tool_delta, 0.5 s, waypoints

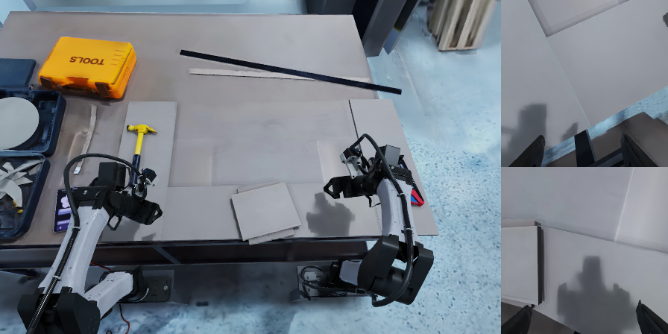R 296 845 373, -36 87 33, 92 29 26, 91. L -298 845 294, 27 94 23, 90 -16 -41, 68. Camera 985, 1 89 47, 100 -1 0

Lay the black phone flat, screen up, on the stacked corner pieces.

R500500500500500500501 L447302463530490462499
